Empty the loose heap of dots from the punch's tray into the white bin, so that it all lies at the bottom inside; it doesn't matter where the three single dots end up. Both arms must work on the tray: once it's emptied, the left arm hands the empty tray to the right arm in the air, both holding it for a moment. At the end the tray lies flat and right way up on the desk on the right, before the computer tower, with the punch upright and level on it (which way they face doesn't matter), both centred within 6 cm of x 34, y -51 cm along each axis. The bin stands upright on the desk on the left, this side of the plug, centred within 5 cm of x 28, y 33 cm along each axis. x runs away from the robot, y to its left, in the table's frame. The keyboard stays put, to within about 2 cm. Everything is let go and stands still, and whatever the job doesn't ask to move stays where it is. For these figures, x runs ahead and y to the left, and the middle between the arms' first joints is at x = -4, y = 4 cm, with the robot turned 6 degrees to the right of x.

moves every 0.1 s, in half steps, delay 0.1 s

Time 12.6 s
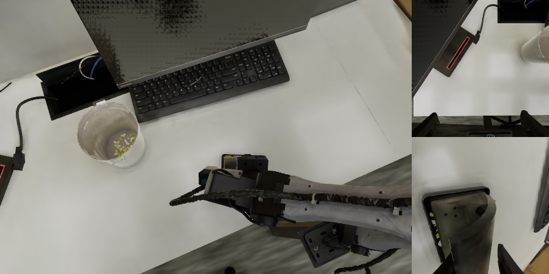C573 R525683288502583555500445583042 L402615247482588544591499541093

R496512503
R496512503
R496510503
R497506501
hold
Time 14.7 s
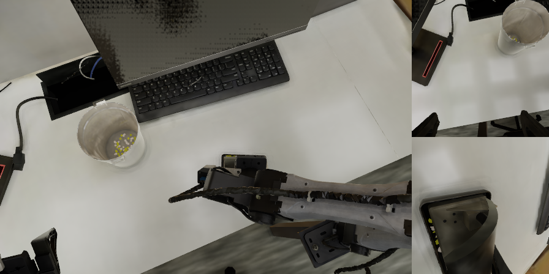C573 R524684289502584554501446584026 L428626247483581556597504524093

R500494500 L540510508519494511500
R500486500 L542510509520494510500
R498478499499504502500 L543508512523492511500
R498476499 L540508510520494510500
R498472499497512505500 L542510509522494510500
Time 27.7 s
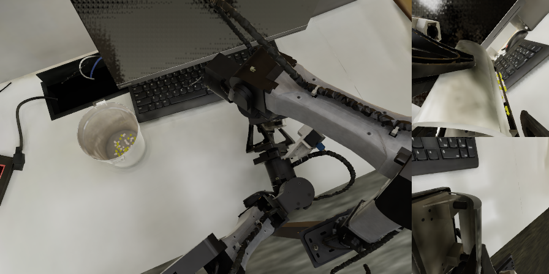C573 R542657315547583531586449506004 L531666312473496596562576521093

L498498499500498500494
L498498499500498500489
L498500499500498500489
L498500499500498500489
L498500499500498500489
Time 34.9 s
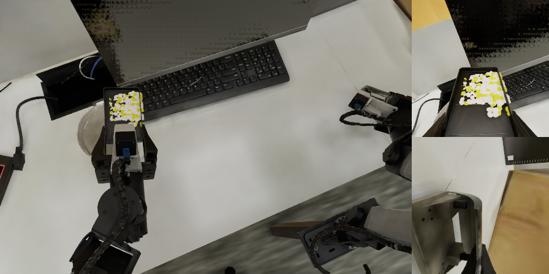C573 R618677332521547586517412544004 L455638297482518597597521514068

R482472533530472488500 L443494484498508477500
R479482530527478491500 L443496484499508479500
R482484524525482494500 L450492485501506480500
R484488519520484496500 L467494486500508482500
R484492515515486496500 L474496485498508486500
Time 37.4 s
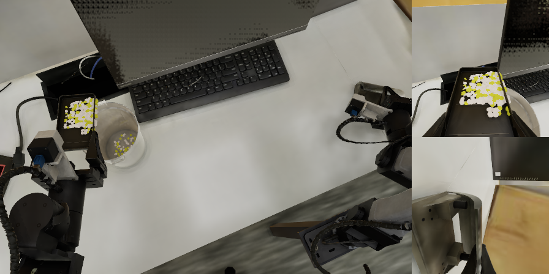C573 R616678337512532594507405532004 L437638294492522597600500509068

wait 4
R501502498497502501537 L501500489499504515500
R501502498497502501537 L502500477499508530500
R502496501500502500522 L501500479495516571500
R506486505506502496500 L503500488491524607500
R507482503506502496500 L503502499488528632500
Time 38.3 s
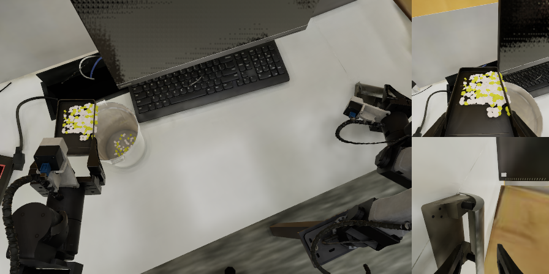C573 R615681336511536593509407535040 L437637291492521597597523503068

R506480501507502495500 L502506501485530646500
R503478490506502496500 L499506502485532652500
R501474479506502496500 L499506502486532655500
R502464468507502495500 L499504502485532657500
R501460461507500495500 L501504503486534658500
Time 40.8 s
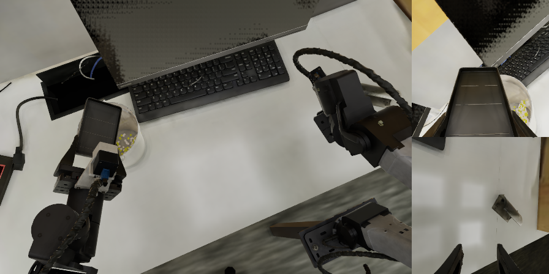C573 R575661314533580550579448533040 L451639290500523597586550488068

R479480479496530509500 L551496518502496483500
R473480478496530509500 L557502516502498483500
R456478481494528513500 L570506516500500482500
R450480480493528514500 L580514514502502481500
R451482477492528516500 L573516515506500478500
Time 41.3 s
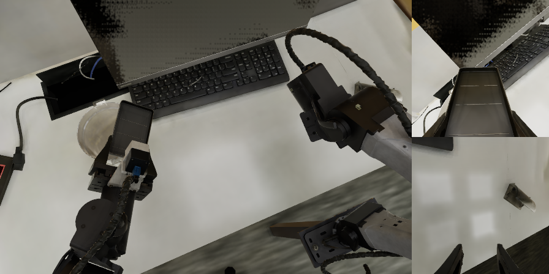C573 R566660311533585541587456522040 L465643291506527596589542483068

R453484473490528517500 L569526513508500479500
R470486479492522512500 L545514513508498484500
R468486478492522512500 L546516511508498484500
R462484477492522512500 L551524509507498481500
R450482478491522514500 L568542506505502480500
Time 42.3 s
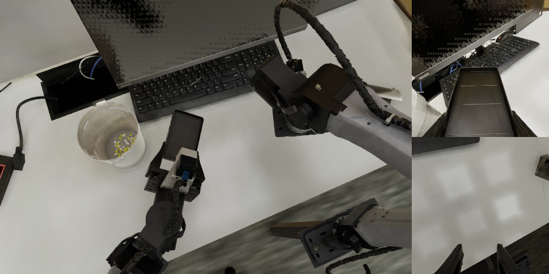C573 R548658305524594523597476501040 L489659291516526595594527477068

R467488480490518511500 L552524507506500483500
R469492476490520511500 L557518512510500480500
R459492474489520513500 L574530513509502477500
R469492481491514509500 L556522509506502483500
R467494477490518511500 L558512508506502478500
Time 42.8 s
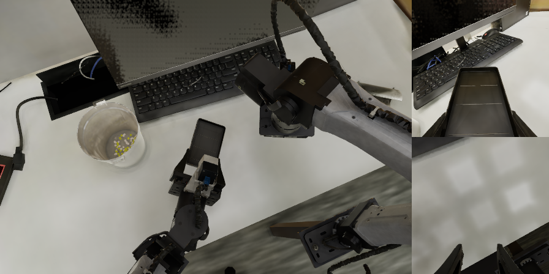C573 R540659302517597515598484490040 L500669290522527594594520472068

R463496476489522515500 L565502509507500477500
R461498475489520513500 L571506510507502477500
R460498477489520513500 L569510504505504480500
R465498481489518513500 L555506506504502482500
R466496484492516512500 L548502507503500484500
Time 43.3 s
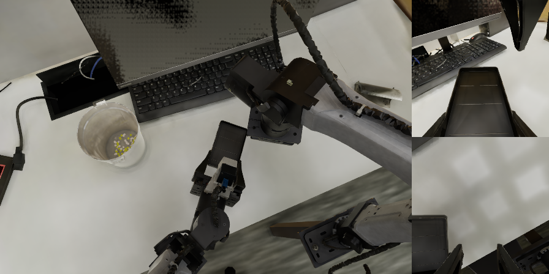C573 R533660298510599506597492478040 L511670290528522594595510470068

R470494488495514511500 L543500507502500486500
R472492489496510509500 L536504504501500489500
R480490495499506506500 L522508504502500492500
R484492497500504504500 L520510505
R484492497500504504500 L520512505500500496500
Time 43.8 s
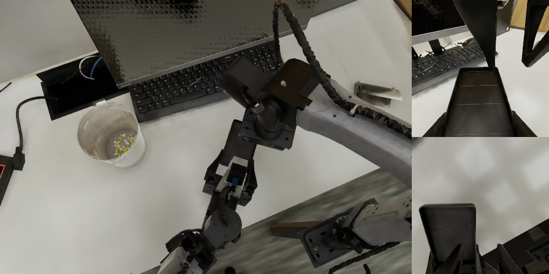C573 R529661296504600501595496471040 L517670291530520593595504468068

R484492497500504504500 L525508503501500494500
R484494497498504504500 L528508502501500494500
R484494497498502504500 L528512502501500494500
R487494498 L521514503
R489490499 L512512503
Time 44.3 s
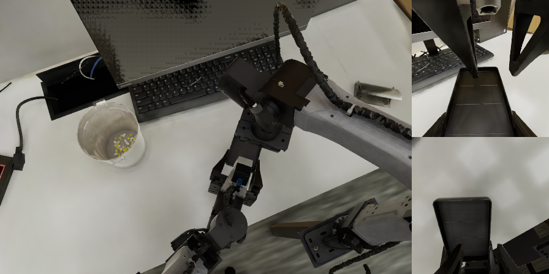C573 R527662295501600499594498467040 L521670291532519593594501467068

R493490501 L507508503
R495490502 L506506505
R495490502 L506506505
R496490500 L506506505
R498492499 L507506503
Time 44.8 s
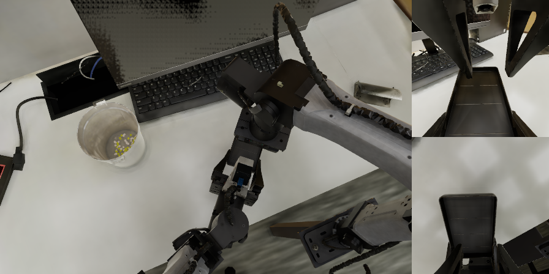C573 R526661295500600499594500467040 L521670291532519593595500468068

R503496499 L504504502
R507498499
R506498501
R506498501
hold
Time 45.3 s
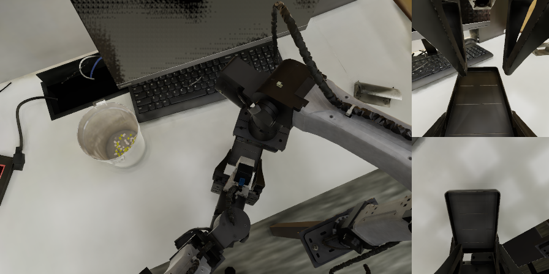C573 R526660295501600499595499467040 L522670291531518593595500468068

hold
hold
hold
hold
R496504500501500503540
R491508500500498504540
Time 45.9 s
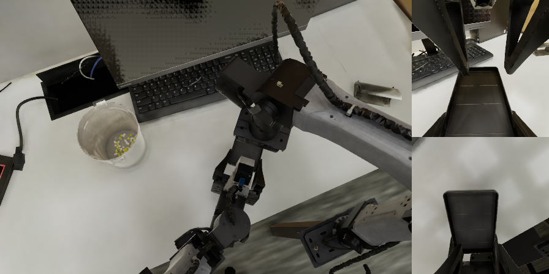C573 R526660295501600500595499467059 L522670291531518593595500468068

R487514500500498504533
R485518499499498506513
R486526498497498505507
R487532496496496505500
R490540493496498505500
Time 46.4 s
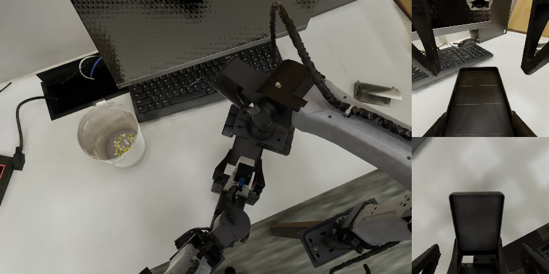C573 R525662296500600501595501468092 L522670291531518593595500468068

R492542494
R493538492
R491528496
R491526496
R492528494
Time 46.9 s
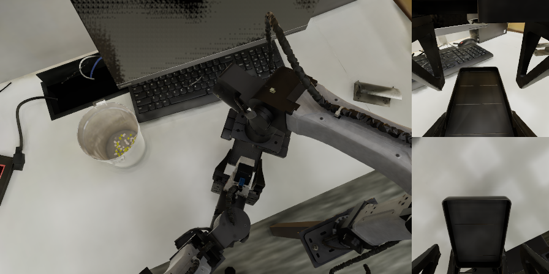C573 R524666296499600501595501468092 L522670291531518593595500468068

R495530491
R495532491
R495528493
R495522493
R495516493
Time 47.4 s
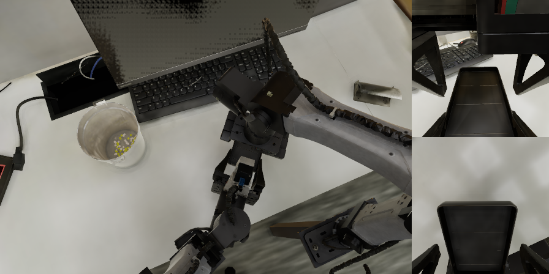C573 R524670296499600501595501468092 L522670291531518593595500468068

R495514491
R498514490
R498514490
R499510493
R497504496
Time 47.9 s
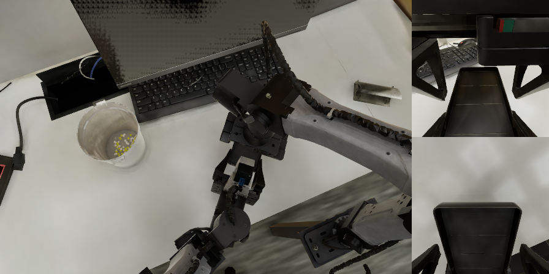C573 R524671295498600499595502468092 L522670291531518593595500468068

R496502498
R499502497
hold
hold
hold
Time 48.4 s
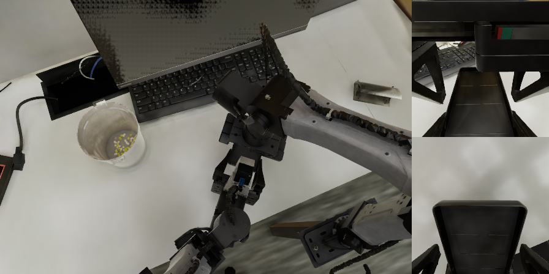C573 R524671295497600499595502469092 L522670291531518593595500468068

hold
R502500501501500498494
R502500501501500498494
R502500501501500498489
R502500501501500498489
R502500501500500500489
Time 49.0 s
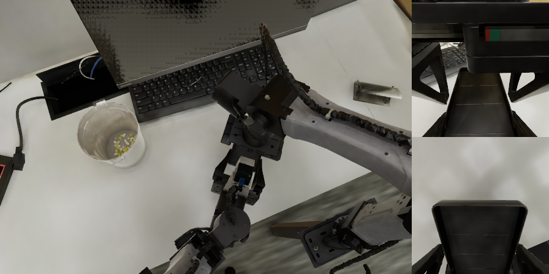C573 R524671295497600499595502469078 L522670291531518593595500468068

R502500501500500500489
R502500501500500500489
R502500501500500500489
R502500501500500500489
R502500501500500500494
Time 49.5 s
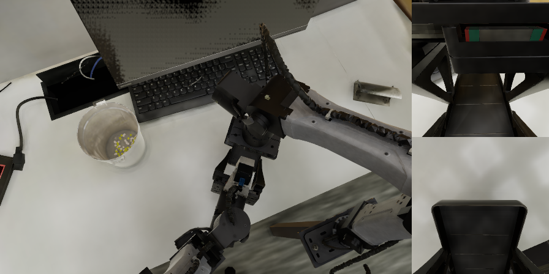C573 R524671295498600499595502469068 L522670291531518593595500468068

R502500501500500500494
R502500501500500500494
R502500501500500500504
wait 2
L500502500499500502521
L500502500499500502521
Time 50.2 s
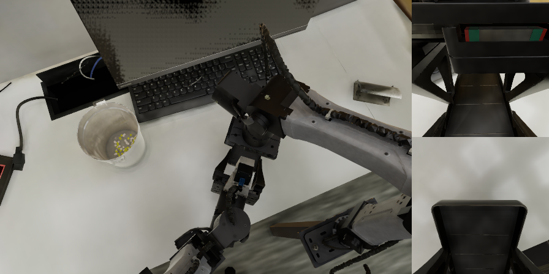C573 R524672295498600499595502469068 L522671291531518593595500468074

L500500500500500500513
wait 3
L500498496
L498496490
R502498510500504500500 L492494474
R506498520500508500500 L487490458
R520498545501518498500 L475478446498500499500
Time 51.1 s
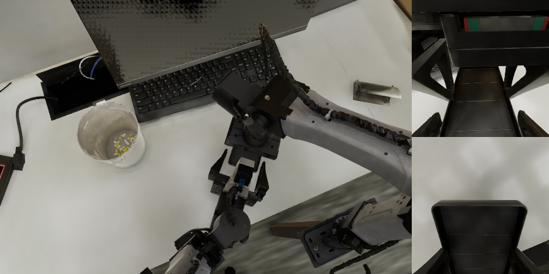C573 R524672295498600499595502469068 L521674288532521592594502467087

R532498567501526498500 L467452449500496496500
R527494559501524498500 L469440467502494492500
R534492558503522499500 L466444484496492494500
R544490557502520501500 L457462493488490501500
R554492564500522500500 L448470493482490505500
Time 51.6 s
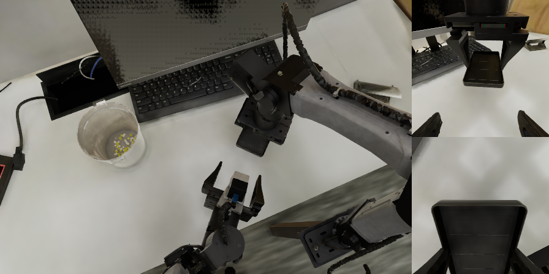C573 R531672306498600499589501454068 L517667282532523592594500467087

R544492552500518500500 L456478494485492504500
R540494550500514500500 L448482502480490506500
R545492550501514498500 L445486504476492508500
R555492562501518498500 L439476506472490509500
R547492554501516498500 L454468507479492503500
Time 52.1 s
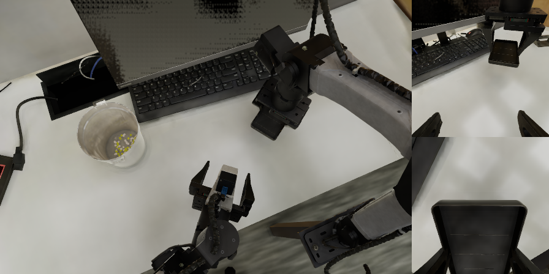C573 R542672317499600499581500441068 L509662283526534590596501472087

R548492552501516498500 L457466506479494503500
R550492553501516498500 L454474504475494506500
R556492563500518500500 L444472506472492509500
R550494553500516500500 L454468504478494505500
R550494553500516500500 L453468502478494505500
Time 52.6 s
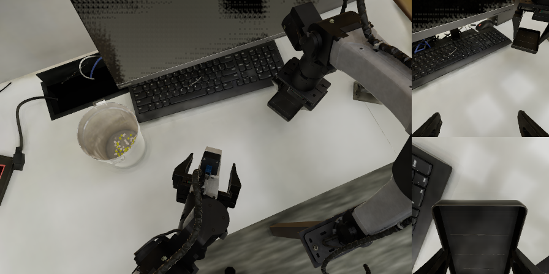C573 R554671328499600499572500430068 L501655286521546586597500477087

R551494551499516497500 L452472499475494506500
R557494561501518498500 L444466502472492507500
R549494550501516498500 L453466500478494505500
R552502549499516497500 L451464496478494505500
R553506552498518499500 L449468495475494506500
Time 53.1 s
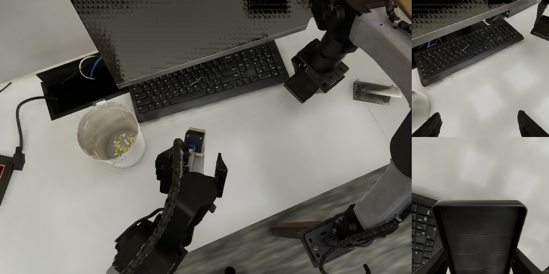C573 R564671338499600500563500422068 L493650289516558580598500481087

R559512562498522499500 L441464498472492507500
R548510548498518499500 L453468497479494503500
R546516547499518497500 L452482493478494505500
R546522548499518497500 L452498490472494507500
R552530558501522498500 L444496497472492509500
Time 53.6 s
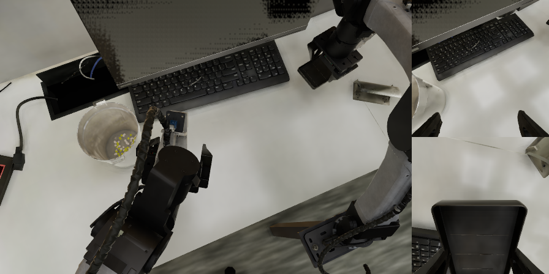C573 R573674348500600499554499416068 L485644291511568572599500485087

R544528548500520500500 L453498500476494508500
R548530548501522498500 L449510495472494509500
R547532554501522498500 L444518496468494511500
R546534557503522499500 L441518498468494511500
R538540541501520498500 L436518500466494510500
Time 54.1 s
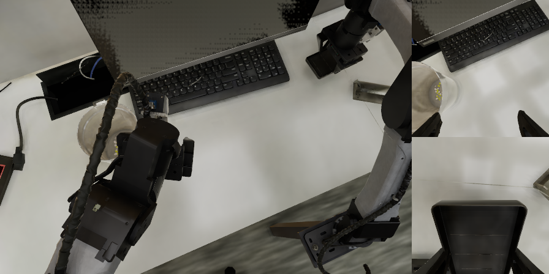C573 R583681358500600499543499410068 L475643294504578562600501491087

R528540525499516497500 L437518497466496510500
R516534521501510498500 L443516495466496510500
R509526522503508499500 L450516489469498509500
R506520520504506500500 L459516485473498509500
R505514518505504498500 L463514485476500508500
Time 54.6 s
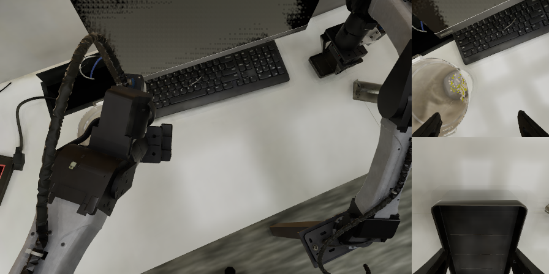C573 R586688360500600496538497408068 L466645297498587549600504496087

R506512516505504498500 L469510485480500508500
R506514512 L470508488484500506500
R505516507 L475506488487500505500
R505516504 L476506491487498505500
R505518503 L477504493487498505500
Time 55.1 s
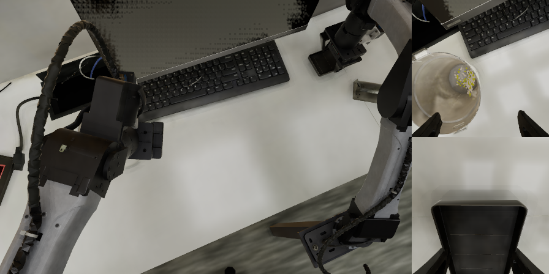C573 R586688361500600499538499408068 L462646297496591542600506496087

R506518501 L478504494487498505500
R504518500 L481504489489500504500
R504518500 L485504486491500505500
R504516500 L489502486494502504500
R504516500 L490502489494502504500
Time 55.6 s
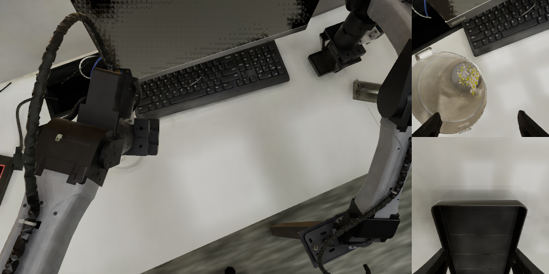C573 R586688362500600500538500408068 L460646297495592539600507497087

R504516500 L491502491
R504514500 L491502491
R504510500 L492500494
R503502499 L494500495
R502498501 L496500498
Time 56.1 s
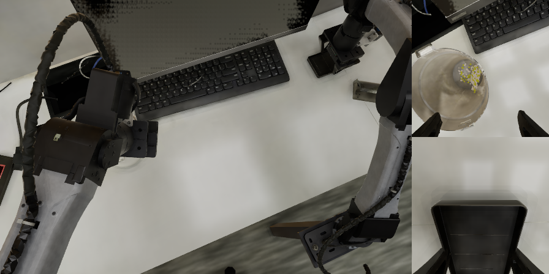C573 R586691361501600499537498407068 L459646296494593537600508496087

hold
hold
hold
R500498500502500501525 L499500502500498500494
R500498500502500501525 L499500502500498500494
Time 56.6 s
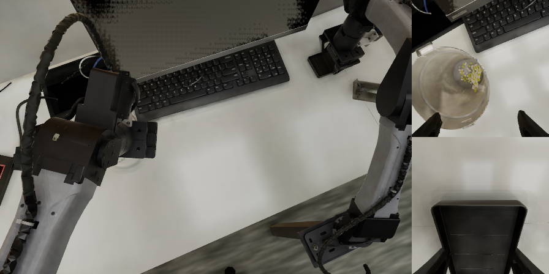C573 R586691361501600499537498407076 L459647296494593536600508496086

R500498500500500500516 L499500502500498500489
L498500499500498500489
L498500499500498500489
L498500499500500500489
L498500499500500500489
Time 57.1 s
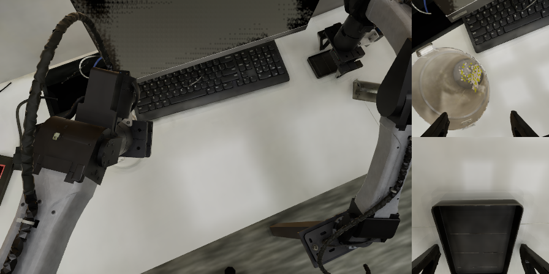C573 R587691361501600499536498407092 L459647296494593536600508496067

L500500500500500500489
L500500500500500500489
L501500498500500500489
L501500498500500500489
L501500498500500500490
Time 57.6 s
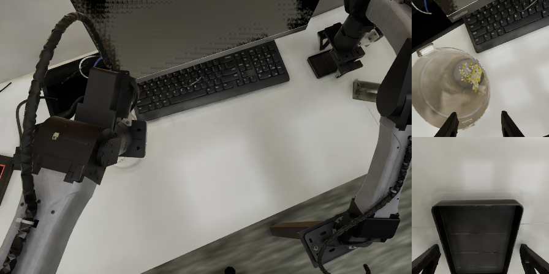C573 R587691361501600499536498407092 L459647296494593536600508496046

L500500500500500500494
hold
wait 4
R499496502
R499490502
R499484502
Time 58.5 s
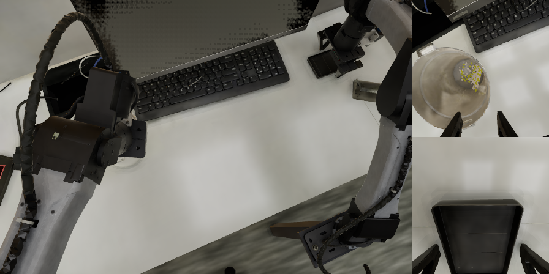C573 R587690362501600499536498407092 L459647296494593536600508496041

R502478501 L504504500
R501472498 L509508500
R503456495502500501500 L514518502
R503442493 L518528504
R515426478512510503500 L514536509
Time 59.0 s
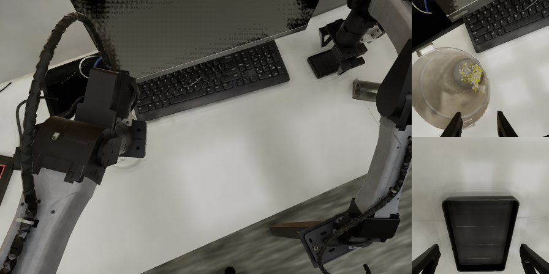C573 R587687361501600498536497407092 L459647296494593536600508497041

R525406470522516504500 L514538513
R526416473523516502500 L511530514
R531420477531520504500 L508528515
R534436476536524504500 L508528515
R527454471529522505500 L506526514
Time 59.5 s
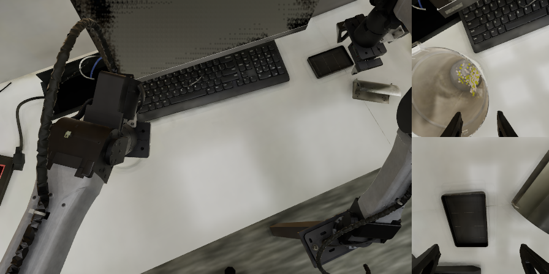C573 R592675354501600508527507404092 L460652297494593536600508497041

R540456473538526505500 L506530516
R546462473544528506500 L504532515
R535474477538522505500 L505528513
R541480480540522504500 L503528512
R543488485545522504500 L505528513
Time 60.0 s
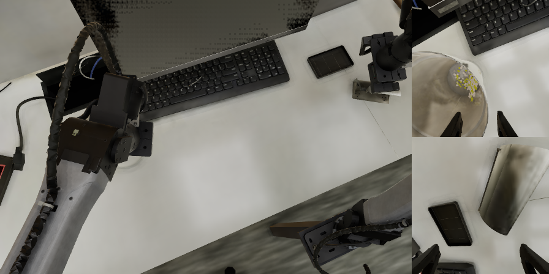C573 R601671343502597523509523403092 L460656299494593535600508497041

R537496478540520504500 L503526512
R541490484539520503500 L506526512
R536484499539516501500 L505522509
R531484499536512499500 L505518509
R526486497531510499500 L503518508
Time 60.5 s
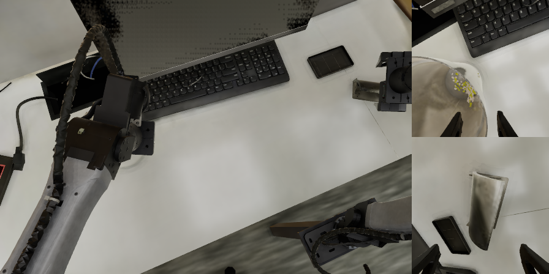C573 R608674334504593536496537407092 L460658300494593536600508497041

R521484501529508499500 L503516508
R514482507525504499500 L504516506
R512482508522504500500 L503516504
R512482508521504499500 L503516504
R513486502520504501500 L503516504
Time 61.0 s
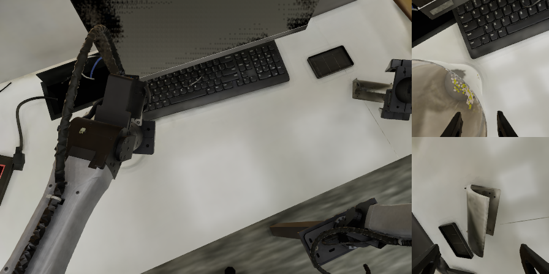C573 R611674333506590544491544411092 L461659300494593536600508497041

R512488497518504500500 L502516505
R512488499518504500500 L502516505
R507486503518502500500 L502516505
R505484509516500499500 L503516504
R501482512514498498500 L501514503
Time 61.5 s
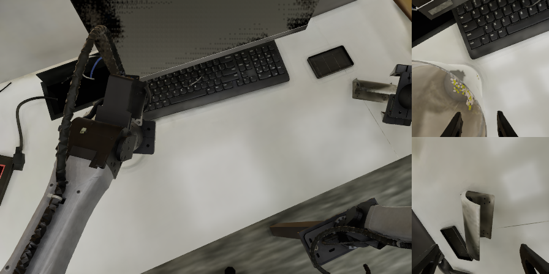C573 R613675331507588547487547413092 L461659301494593536600508497041

R501482512512498497500 L501514503
R500484509512498497500 L501514503
R500484509512498497500 L501512503
R501486507510498498500 L501506503
R501490507507500499500
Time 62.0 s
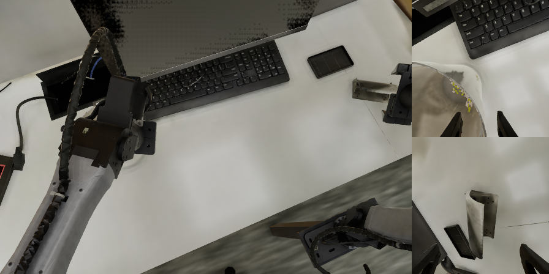C573 R613673332508586550488551415092 L461661301494593536600508497041

R501498503
hold
hold
hold
hold
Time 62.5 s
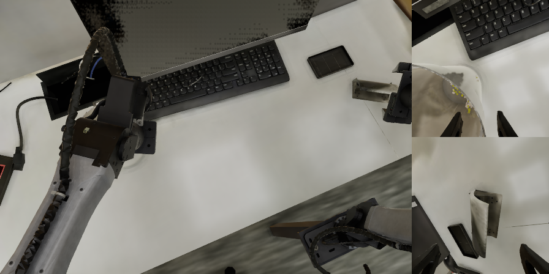C573 R613673332508585552488553416092 L461661301494593536600508496041

R497508510498500499494 L501500498500500500494
R492518521498500499494 L501500498500500500494
R490536535498502499489 L500498500500500500489
R491550542497502501489 L502496501503500499489
R493544534497502501489 L502496501503500499489
R501538531498502499489 L502496501502500501489
